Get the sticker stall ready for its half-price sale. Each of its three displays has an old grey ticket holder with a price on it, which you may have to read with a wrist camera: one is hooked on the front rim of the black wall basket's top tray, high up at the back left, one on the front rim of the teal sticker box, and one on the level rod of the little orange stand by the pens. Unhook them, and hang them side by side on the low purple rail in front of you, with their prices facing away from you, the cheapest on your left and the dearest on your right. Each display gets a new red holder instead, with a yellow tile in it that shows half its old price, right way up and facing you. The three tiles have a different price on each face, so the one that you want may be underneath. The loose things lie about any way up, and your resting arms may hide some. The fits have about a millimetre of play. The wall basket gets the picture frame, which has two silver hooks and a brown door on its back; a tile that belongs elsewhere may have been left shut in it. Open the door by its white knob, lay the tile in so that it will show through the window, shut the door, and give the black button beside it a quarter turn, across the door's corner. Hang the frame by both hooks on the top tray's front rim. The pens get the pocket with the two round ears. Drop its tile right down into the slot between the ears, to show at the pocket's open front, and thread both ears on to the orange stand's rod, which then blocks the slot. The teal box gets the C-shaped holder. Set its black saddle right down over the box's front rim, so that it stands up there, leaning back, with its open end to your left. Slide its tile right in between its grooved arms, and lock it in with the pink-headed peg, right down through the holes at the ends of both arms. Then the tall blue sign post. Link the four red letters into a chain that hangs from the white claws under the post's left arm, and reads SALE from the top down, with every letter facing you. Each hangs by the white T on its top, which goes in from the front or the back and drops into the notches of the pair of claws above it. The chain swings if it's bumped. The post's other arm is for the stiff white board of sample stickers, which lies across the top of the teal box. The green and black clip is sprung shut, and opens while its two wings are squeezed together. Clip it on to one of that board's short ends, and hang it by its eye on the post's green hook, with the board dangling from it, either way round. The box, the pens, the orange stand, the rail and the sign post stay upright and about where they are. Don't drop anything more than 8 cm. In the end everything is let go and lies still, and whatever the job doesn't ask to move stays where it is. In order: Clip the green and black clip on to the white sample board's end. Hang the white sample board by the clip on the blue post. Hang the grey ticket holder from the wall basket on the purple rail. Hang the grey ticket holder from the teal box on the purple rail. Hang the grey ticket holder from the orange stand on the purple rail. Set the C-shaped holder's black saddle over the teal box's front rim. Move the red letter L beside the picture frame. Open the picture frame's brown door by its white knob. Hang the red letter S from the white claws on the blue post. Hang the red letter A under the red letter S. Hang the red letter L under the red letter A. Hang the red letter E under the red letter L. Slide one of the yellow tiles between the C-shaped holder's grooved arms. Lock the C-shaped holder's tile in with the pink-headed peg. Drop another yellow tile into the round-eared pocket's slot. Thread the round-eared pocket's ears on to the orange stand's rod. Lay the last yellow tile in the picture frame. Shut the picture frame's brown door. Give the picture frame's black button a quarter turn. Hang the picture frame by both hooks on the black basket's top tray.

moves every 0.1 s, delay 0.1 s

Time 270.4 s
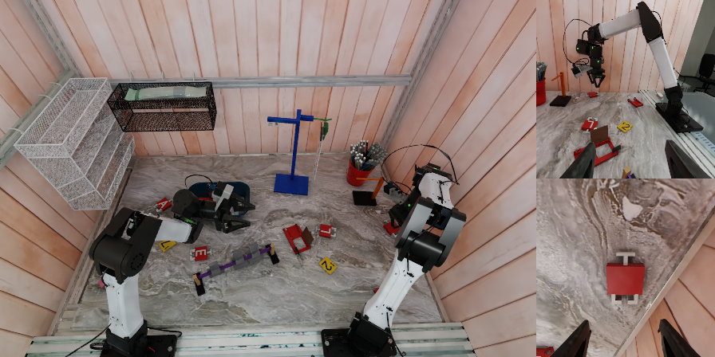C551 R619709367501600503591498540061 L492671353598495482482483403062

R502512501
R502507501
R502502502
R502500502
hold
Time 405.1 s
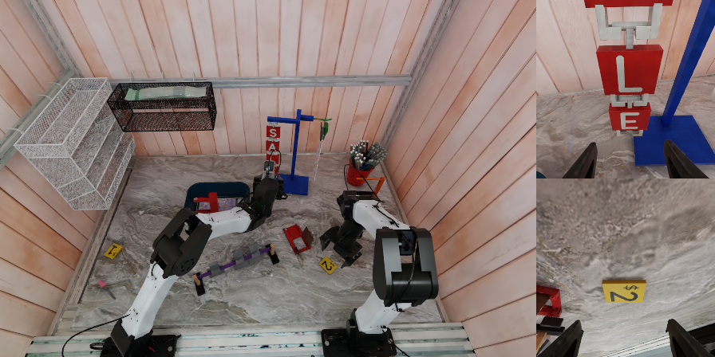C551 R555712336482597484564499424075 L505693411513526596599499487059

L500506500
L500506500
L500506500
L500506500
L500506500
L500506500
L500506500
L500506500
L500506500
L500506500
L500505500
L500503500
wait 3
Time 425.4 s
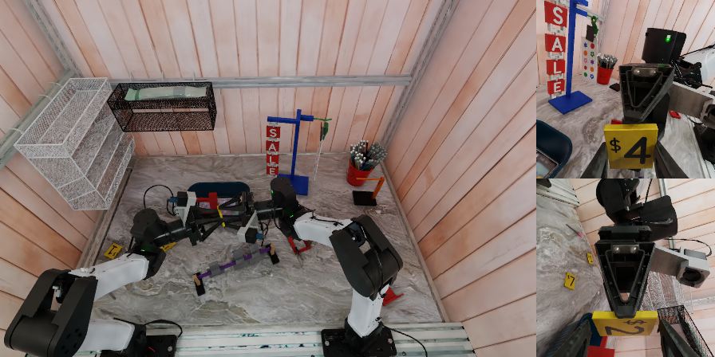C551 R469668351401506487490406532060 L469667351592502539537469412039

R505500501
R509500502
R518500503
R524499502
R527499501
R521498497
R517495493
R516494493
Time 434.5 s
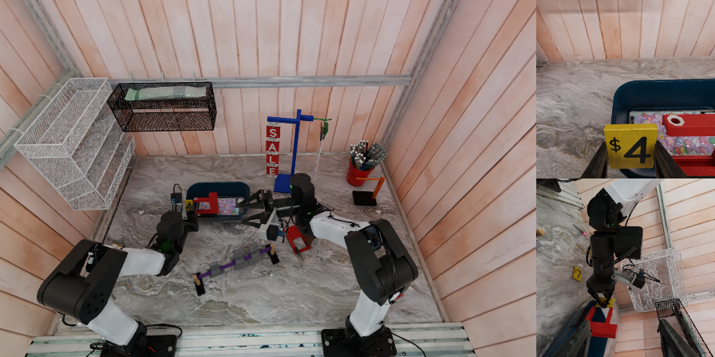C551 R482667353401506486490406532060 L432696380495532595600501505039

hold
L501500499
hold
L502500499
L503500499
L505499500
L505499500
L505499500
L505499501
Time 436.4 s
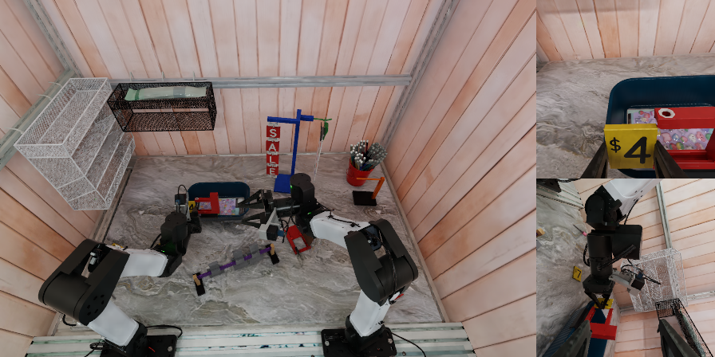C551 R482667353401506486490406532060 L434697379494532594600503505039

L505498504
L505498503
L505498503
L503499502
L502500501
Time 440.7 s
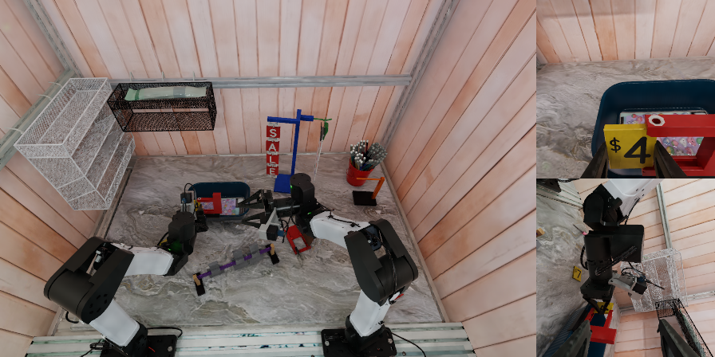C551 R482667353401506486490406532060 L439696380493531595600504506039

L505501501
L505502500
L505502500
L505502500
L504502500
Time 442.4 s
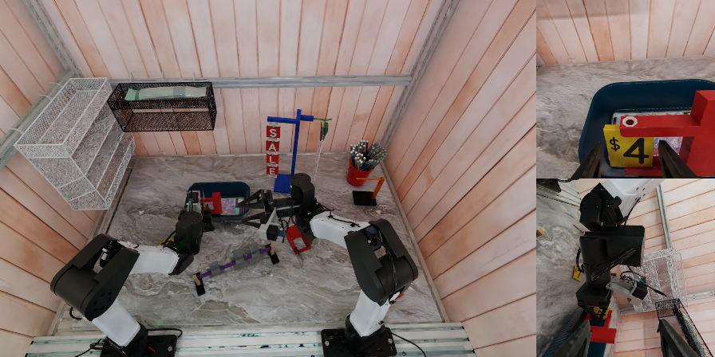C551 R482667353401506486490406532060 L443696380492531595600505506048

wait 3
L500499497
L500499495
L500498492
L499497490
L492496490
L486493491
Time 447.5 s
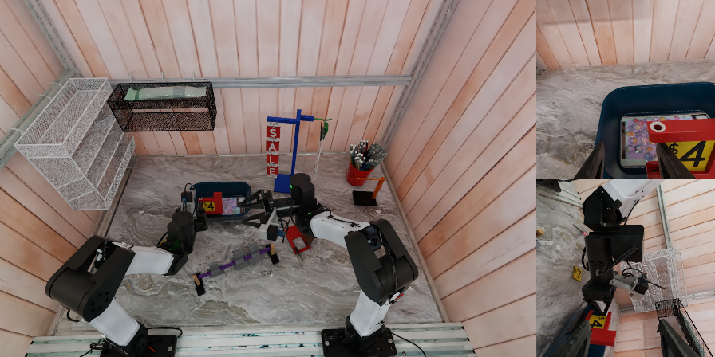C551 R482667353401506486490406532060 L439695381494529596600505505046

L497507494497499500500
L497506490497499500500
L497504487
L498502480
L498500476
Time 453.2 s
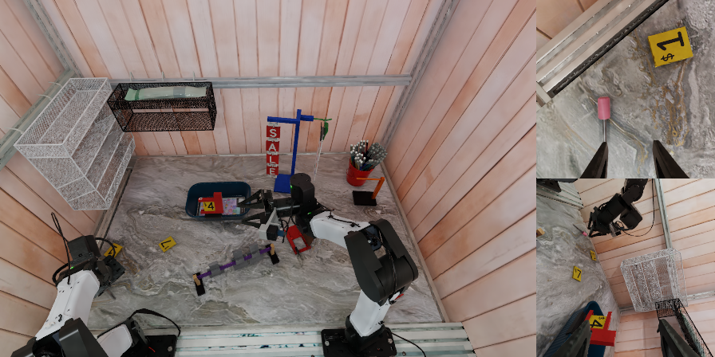C551 R482667353401506486490406532060 L376712323467590527560498580039

L488500495495500496500
L489500495496500496500
L491500496496500496500
L492499497497500497500
L493499498497501497500
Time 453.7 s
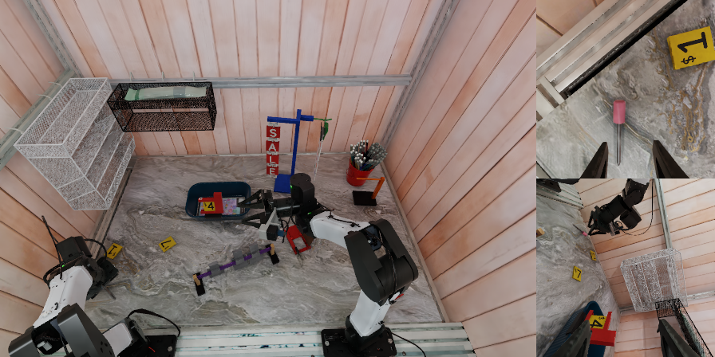C551 R482667353401506486490406532060 L372713320469593522558500582039

L493499498497501497500
L493499498497500497500
L495499499498501497500
L498499500498501497500
L499498501499502498500
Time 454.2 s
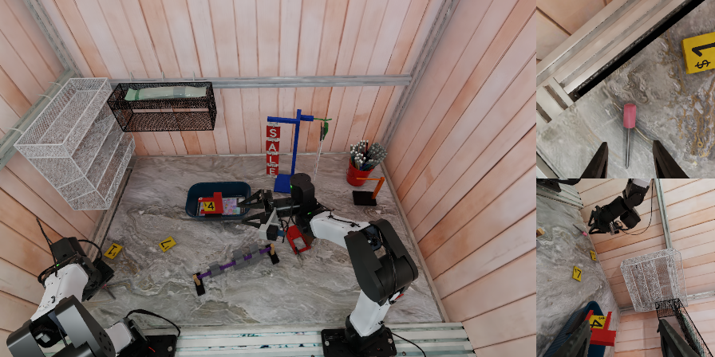C551 R482667353401506486490406532060 L369713318470594519556501583039

L500498502
L500498502
L500498502
L500498502
hold
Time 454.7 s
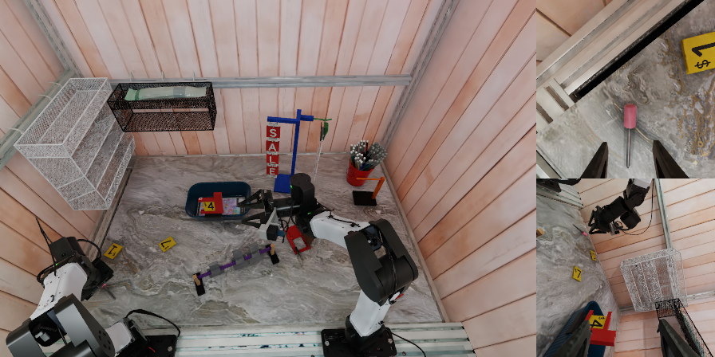C551 R482667353401506486490406532060 L369713319471594519557501582039

hold
hold
hold
hold
hold
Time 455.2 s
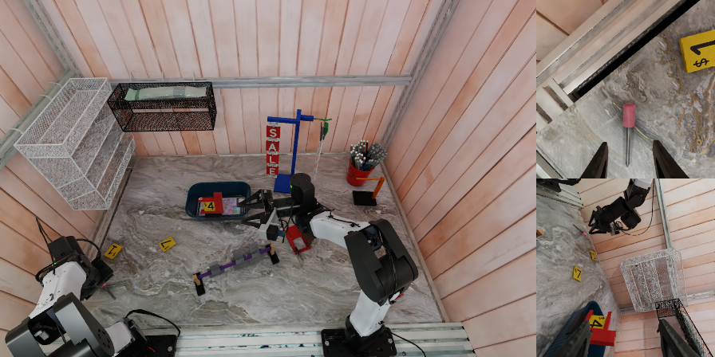C551 R482667353401506486490406532060 L369713319472594518558501582039

L498504501500501500500
L497509503500504500500
L495515504500504500500
L495517505501504500500
L496518504501503500500
L497518503501503500500
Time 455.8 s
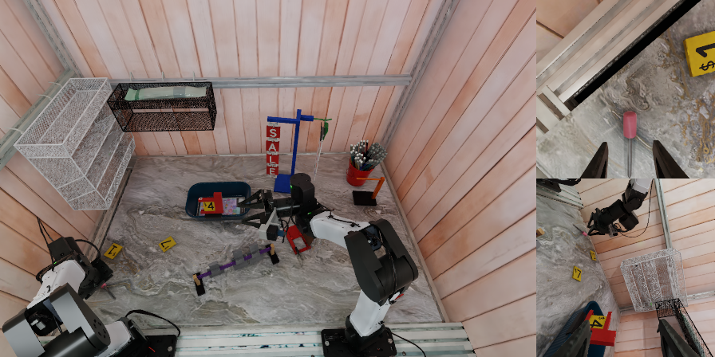C551 R482667353401506486490406532060 L368716320474595518560501580039

L499514502
L499512502
L500512501
L500514500
L500515499
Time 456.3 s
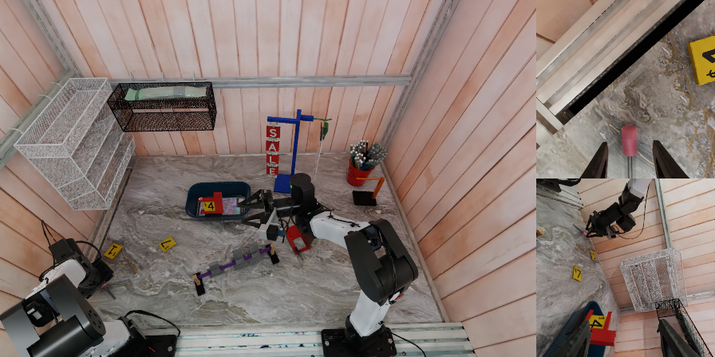C551 R482667353401506486490406532060 L366720321474595519562501579039

L501513499
L501509499
L502506499
L503506498
L504506497
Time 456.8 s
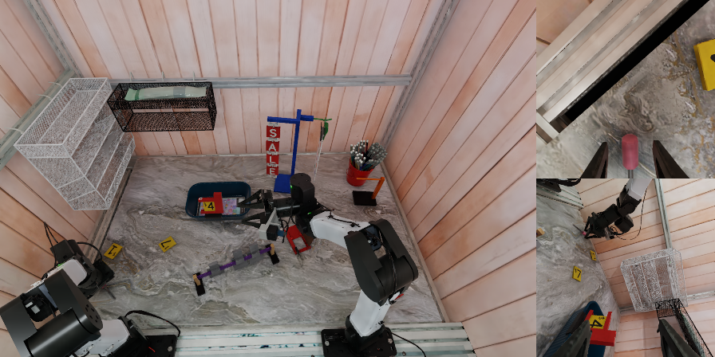C551 R482667353401506486490406532060 L365722322473594520562501579039

L504506497
L503505497
L502503499
hold
hold
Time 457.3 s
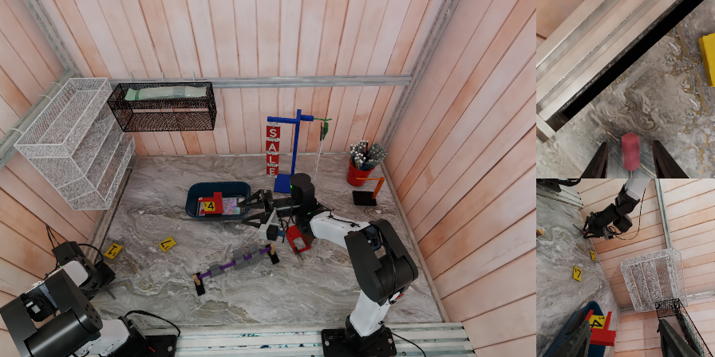C551 R482667353401506486490406532060 L366723321474594520562501579039

hold
hold
L501500499500500500469
L501500499500500500469
L500500500500500500485
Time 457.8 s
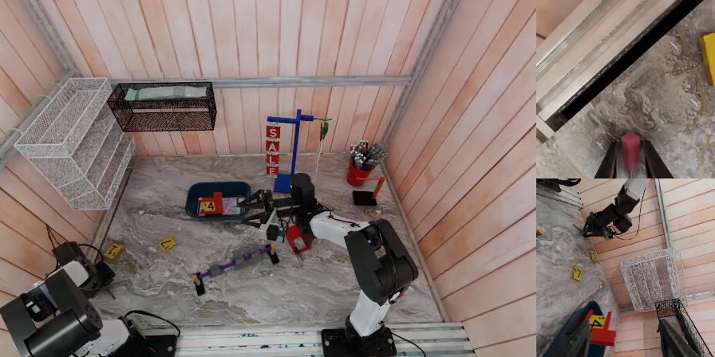C551 R482667353401506486490406532060 L366723321474594520562501579019

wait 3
L500499500500500500505
hold
L503482498
L506465495499500501500
L505466496
L500474500
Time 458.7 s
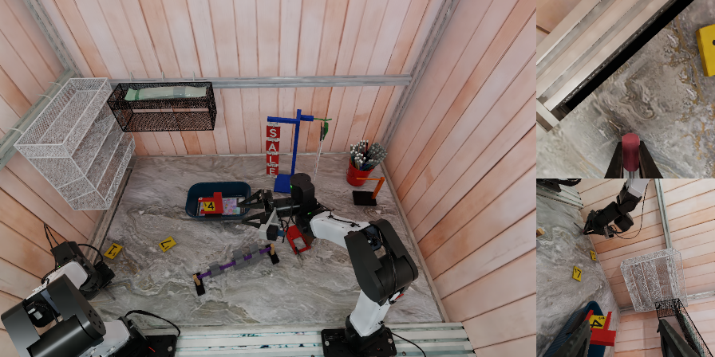C551 R482667353401506486490406532060 L367719320474594520562501579013

L502491498
L502498496
L500497499
L498496501
L497495502
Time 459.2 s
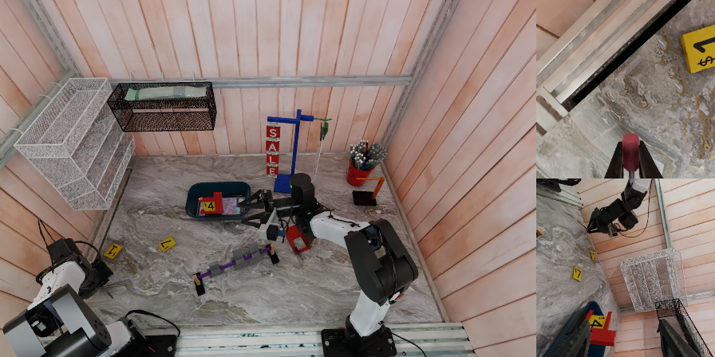C551 R482667353401506486490406532060 L368716320475595519562501578013

L497496502
L498498501
hold
hold
R498497503493502501500 L505494512505506501500
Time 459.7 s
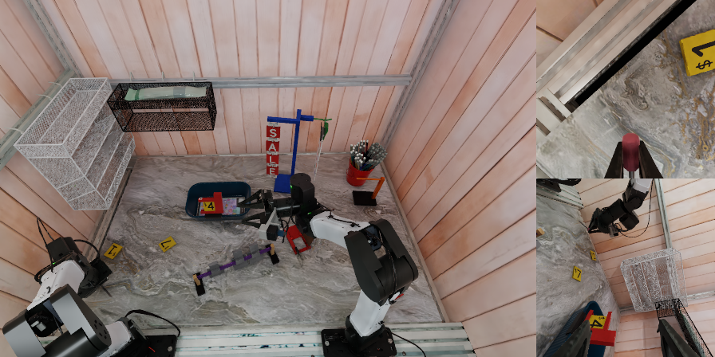C551 R482667353401506486490406532060 L368715320474595519562501579013

R497494506487504502500 L511489523510512501500
R497499510482505502500 L520482531515515502500
R497508513480505502500 L525477535518516503500
R498517515479505501500 L529476533518515503500
R498522515477505501500 L532480530516514502500
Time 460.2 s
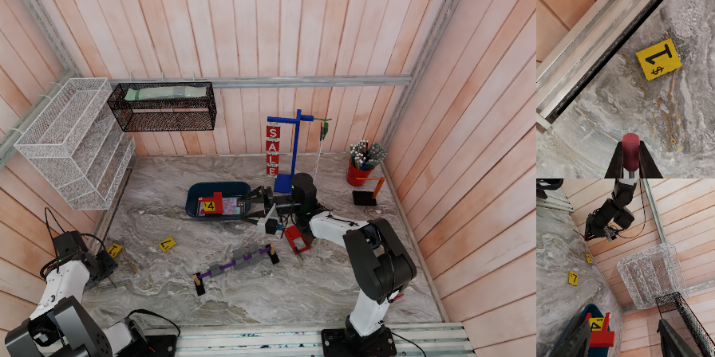C551 R481665355401501489494410544060 L373709329474591533572495569013

R499522515477505501500 L533483527515512501500
R499519514479505501500 L532483526515511501500
R499519514479505501500 L531481527516510501500
R498520514479505501500 L530480528517510501500
R499520514479505501500 L528480527517510501500
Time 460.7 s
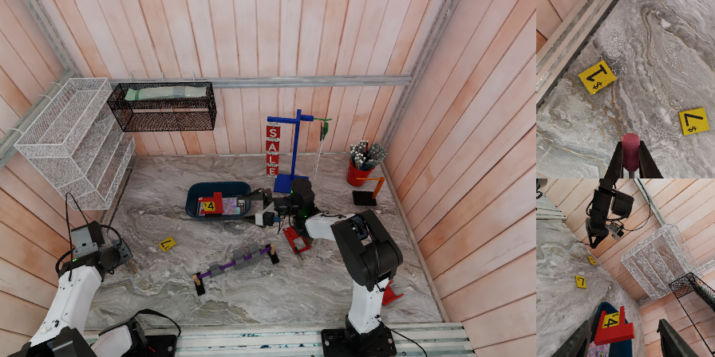C551 R481671359400498493497423564060 L386701340478582553583487554013

R499521515478505501500 L528479527517510502500
R499520516478506501500 L528477528517510502500
R499519515479506501500 L528476528518510502500
R498519516480506501500 L527475529518509502500
R498519517480505501500 L527473529519509502500
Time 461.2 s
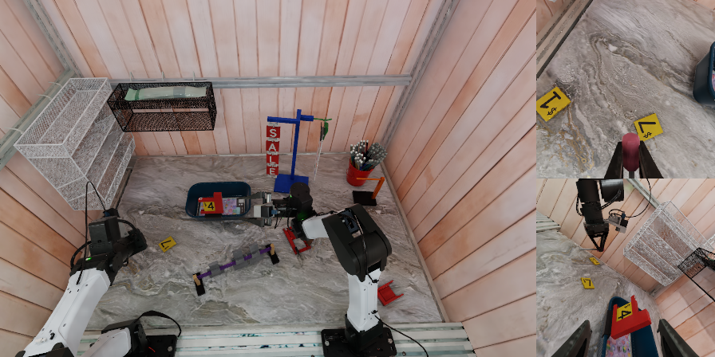C551 R480677363400497499501441581060 L399694350487572568591481537013

R498518517480505501500 L526473528519509502500
R498517517481505501500 L526472529520509503500
R498516517481505502500 L526471530520509503500
R498516516483505502500 L526473529519509503500
R498518517482505502500 L526471529520509503500
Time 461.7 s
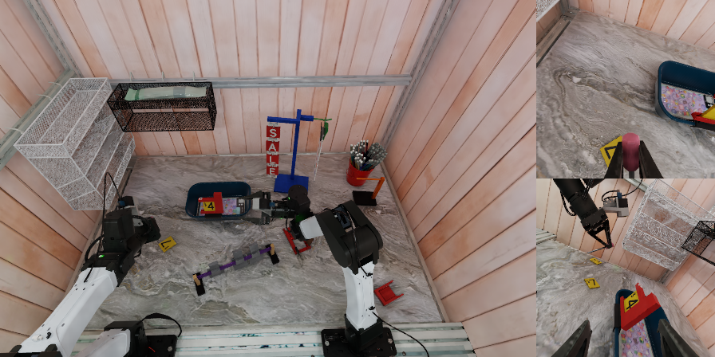C551 R479683367400497504505461592060 L411685360496557582595478520013

R498518516482505501500 L527468529521510503500
R498516516484505501500 L525467528521510503500
R498516516483505501500 L526464529522510503500
R497518516483505502500 L527460530524510502500
R498518515483505502500 L527457529524509502500
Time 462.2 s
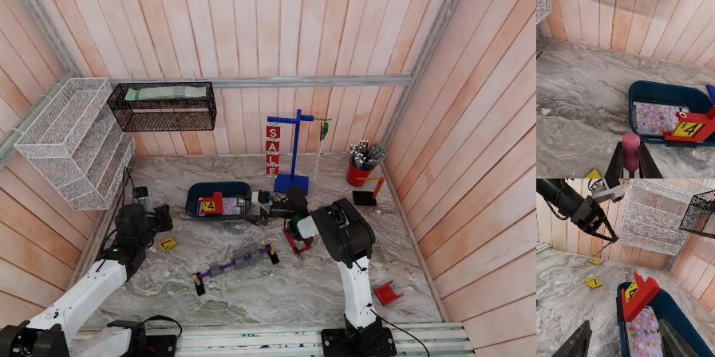C551 R478687371400497508509480598060 L421680369505543590597477505013

R497520515483505501500 L529455530524510502500
R497519515483505501500 L531453532525511503500
R497515514487504501500 L525460526521509503500
R498513510491503501500 L526463526521509503500
R498511506494502500500 L529462526521511503500
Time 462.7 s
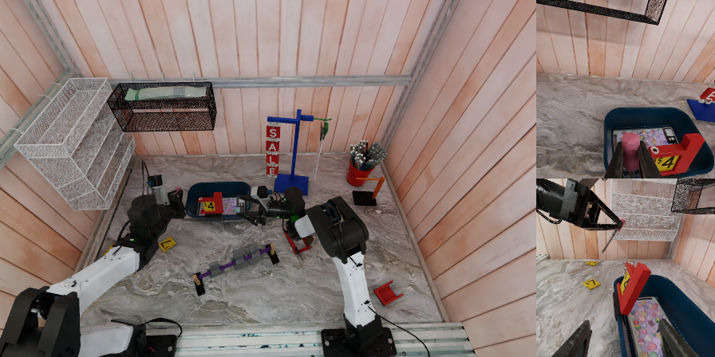C551 R477692375401498513513498599059 L431673379514528595598480491013

R499509504497502500500 L527464523519510503500
R499508504 L526469522518510503500
R499508503 L523472520517509504500
R499508503 L523476521516509504500
R499507503 L517480514513507503500
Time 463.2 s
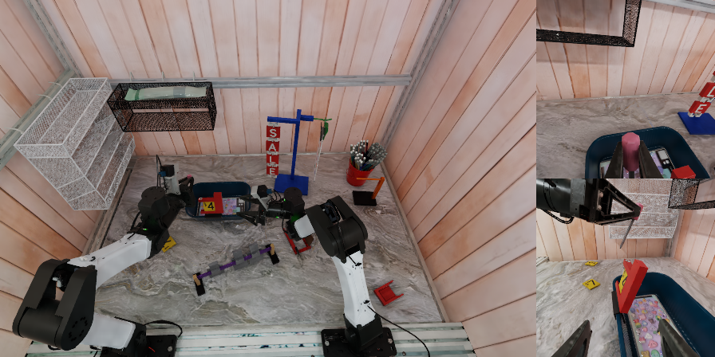C551 R477693376401498514514501599059 L440668389522517596597485480013

R500504502 L512485505511505502500
L507489499510504501500
R500498500 L506494498509503501500
L504499497507503501500
L503504495505503501500
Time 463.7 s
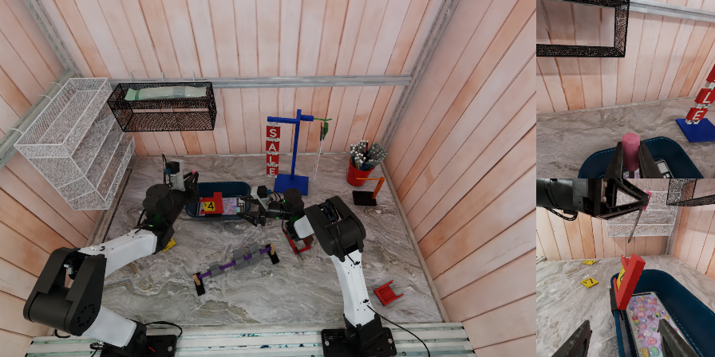C551 R477694377401498515515502599059 L443666392525511596596488476013

L502505495504503501500
L503505494504503501500
L503506494504502501500
L502505494504502501500
L502502495504502501500
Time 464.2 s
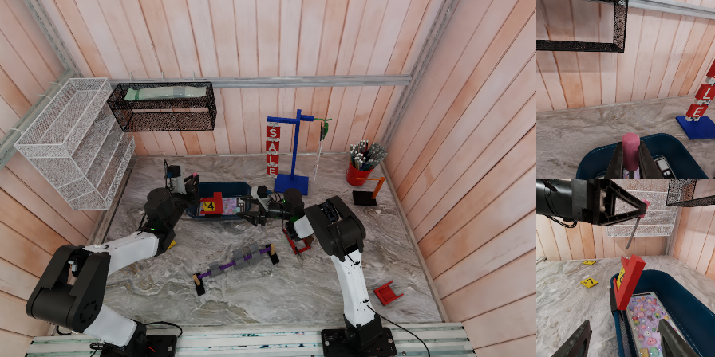C551 R477694377401498515515502599060 L444670391526511596596488476013

L501499496504502501500
L501498497504502501500
L501499497504502501500
L501499497504502501500
L502499497503502501500
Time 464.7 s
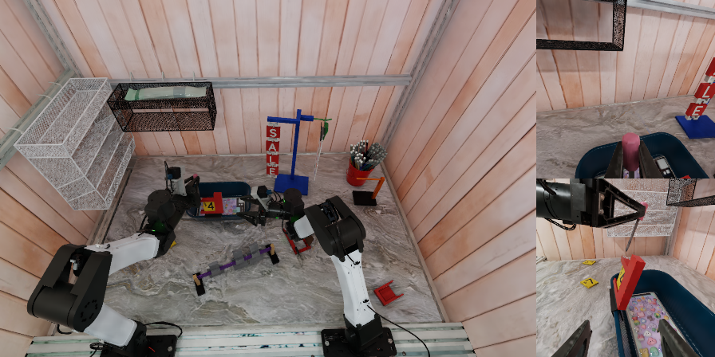C551 R477694377401498515515502599059 L444670390526509596596489475013

L502498498503502501500
L501497499
hold
hold
L500502500
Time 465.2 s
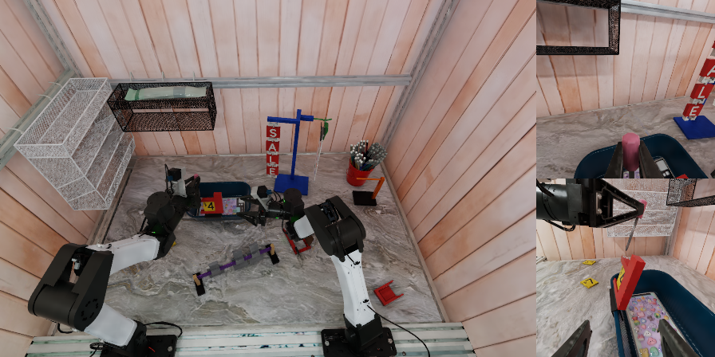C551 R477694377401498515515502599059 L444669390528506596596490473013

L500503500
L499503500
hold
hold
hold
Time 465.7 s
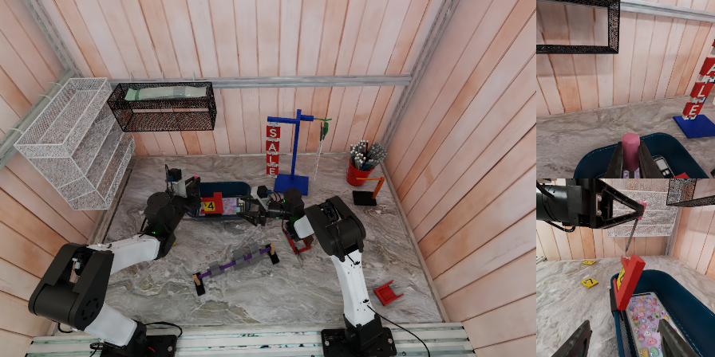C551 R477694377401498515515502599059 L444669389528507596596490473013

hold
L500500501
L501500501500500499500
L501502501
L501504501
L500502501
hold
L499498500
L500497500
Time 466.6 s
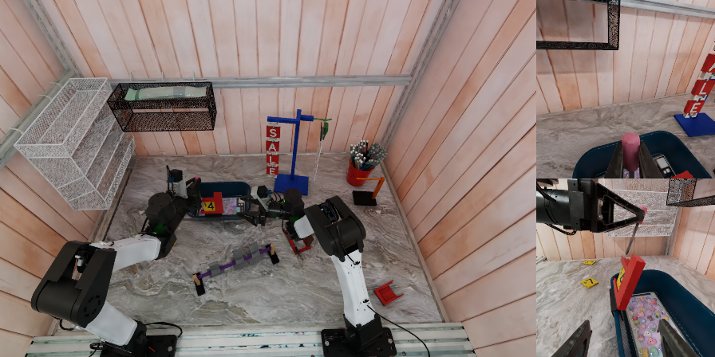C551 R477694377401498515515502599059 L445671390528507596596490473013

L500498500
hold
hold
hold
hold
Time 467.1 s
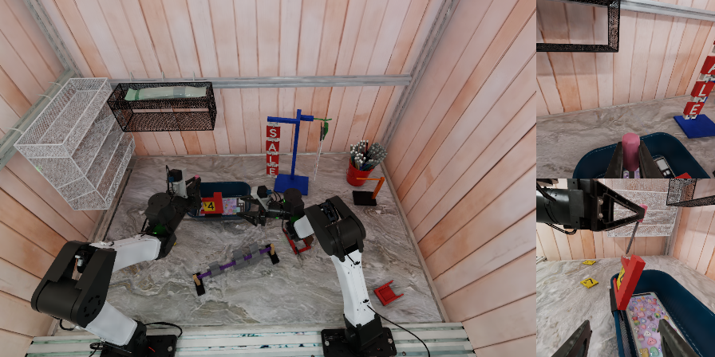C551 R477694377401498515515502599059 L445670390528506596596490473013

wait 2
L499501500501499499500
L499502499
L499503499
L499503499
L499502500
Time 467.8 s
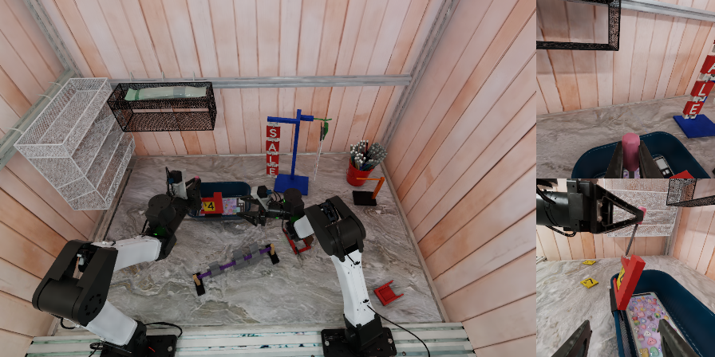C551 R477694377401498515515502599059 L444671389528506596596489473013

L499503499
L499503499
L500504499
L500503499
L500503499
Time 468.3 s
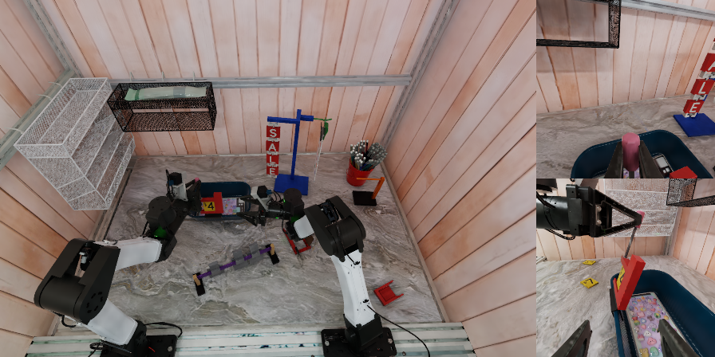C551 R477694377401498515515502599059 L444673389528506596596489473013

L500503499
L500503499
L500504499
L500503499
hold
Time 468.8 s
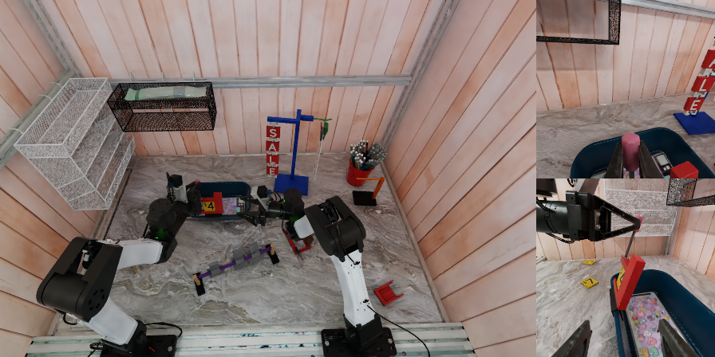C551 R477694377401498515515502599059 L444675388528506596596489473013

hold
hold
hold
hold
hold
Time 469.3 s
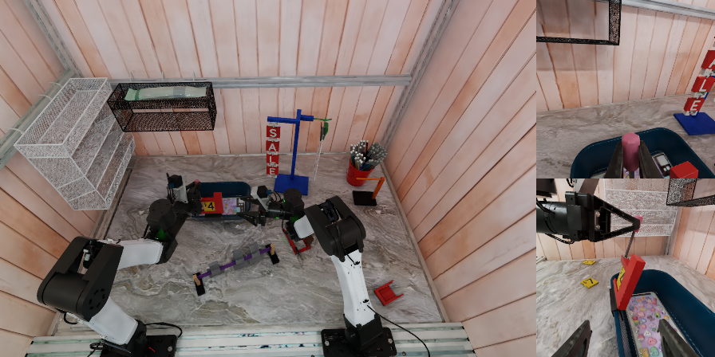C551 R477694377401498515515502599059 L444675388528505596596489473013

hold
L500502500
L501503499
L501505498499501501500
L501507497
L500508497
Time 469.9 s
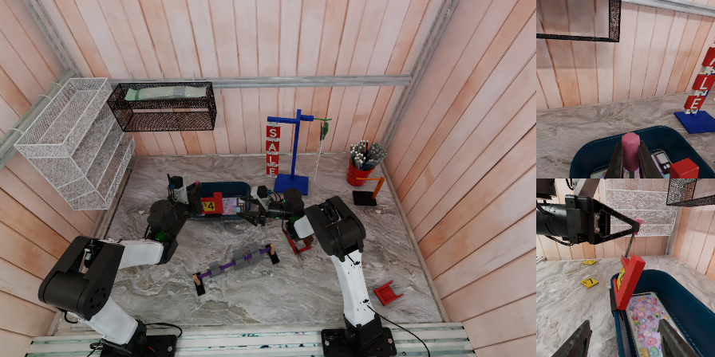C551 R477694377401498515515502599059 L444676388528506596596489473013

L500509497
L501509497
L501507497
L501506497
L501505497
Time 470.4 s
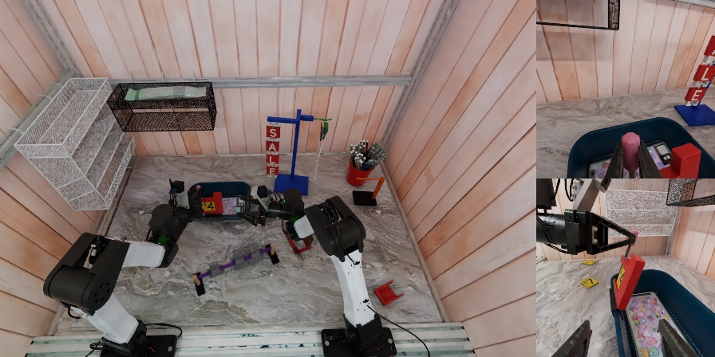C551 R477694377401498515515502599059 L444681387528508596596489473013

L501505497
L501504497
L501503498
L501501498
L501499499
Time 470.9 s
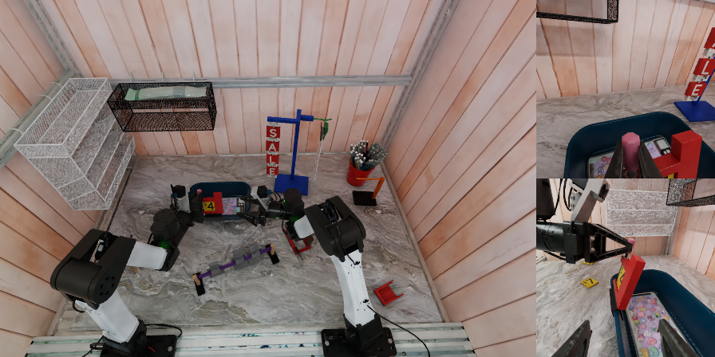C551 R477694377401498515515502599059 L445684385528508596596489473013

L501499499
L501500500
L500501499
L501502499
L501502498
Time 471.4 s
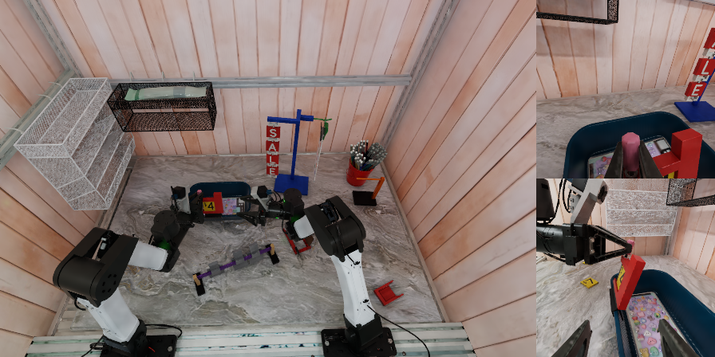C551 R477694377401498515515502599059 L445685385528507596596489473013

L501502499
L500503499
L501503499
L500503498
L500501499
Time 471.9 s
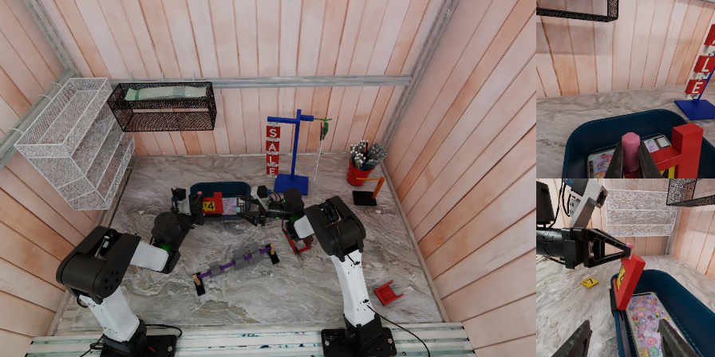C551 R477694377401498515515502599059 L445686385528506596596489473013

L501501499
hold
hold
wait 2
L501501500500500501515
L500501500500500501515
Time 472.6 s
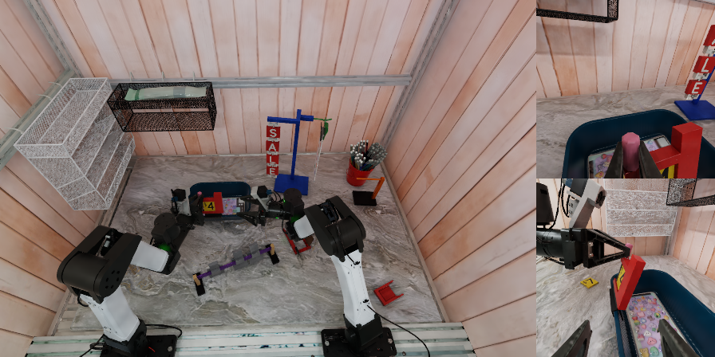C551 R477694377401498515515502599059 L445686384528506596596489473018

L500501500500500501510
hold
hold
hold
L499500499
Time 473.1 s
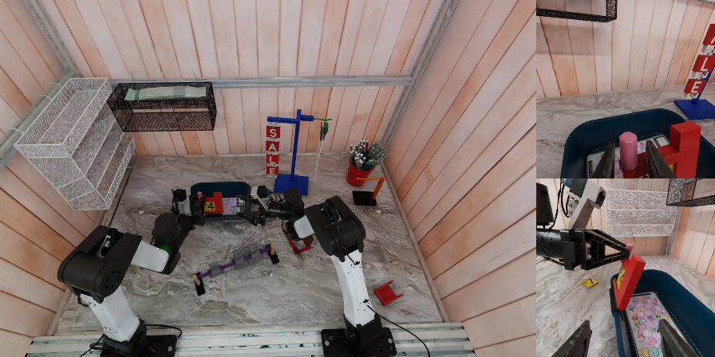C551 R477694377401498515515502599059 L445686384528506596596490473028

L499500497
L497500494
L496499491
L494498486
L493497482
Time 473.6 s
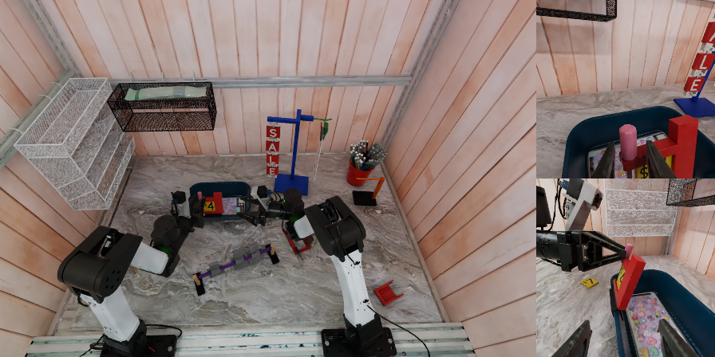C551 R477694377401498515515502599059 L444688382528506596596490473028

L495494486
L496488489
L496487491
L496489489
L496489490
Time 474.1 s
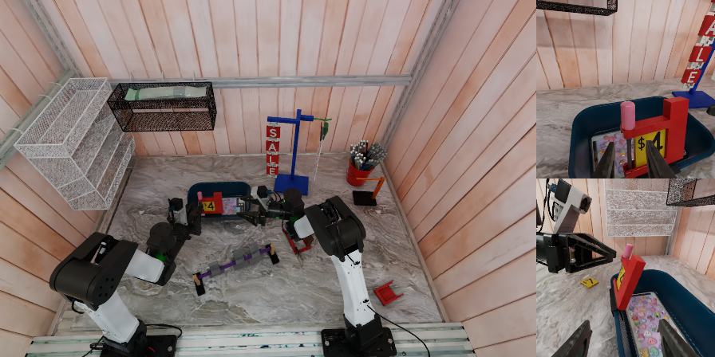C551 R477694377401498515515502599059 L443689376528509596596490473028

L497487491503500499500
L497487492503500498500
L497487492503500498500
L497488494503500499500
L498488497503500499500
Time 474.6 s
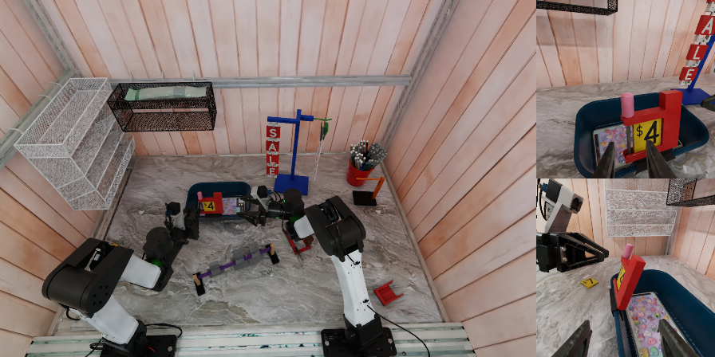C551 R477694377401498515515502599059 L442689373528509596596490473028

L499488499503500498500
L499489500503500499500
L499490500
L499490500
L499491500
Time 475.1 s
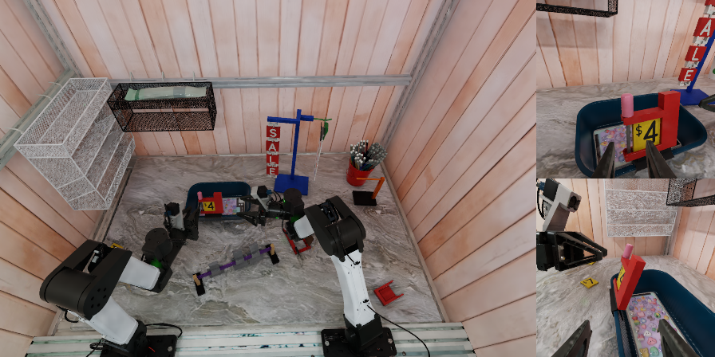C551 R477694377401498515515502599059 L441688372528508596596490473028

L499494500
L499497500
hold
hold
hold
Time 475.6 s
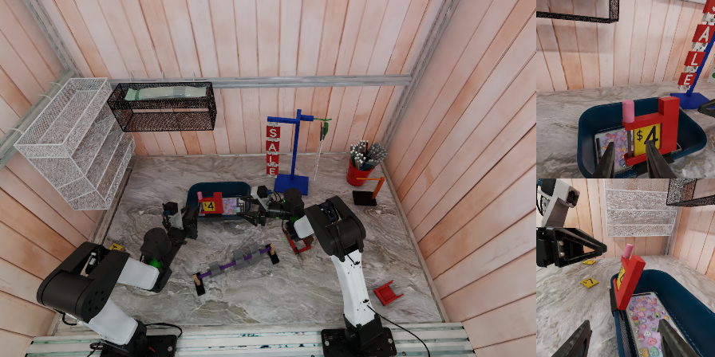C551 R477694377401498515515502599059 L441686372528507596596490473028

hold
L500512496494503503538
L498525493487506506538
L490533487482510510520
L484538482478513513500
L481541476475515515500
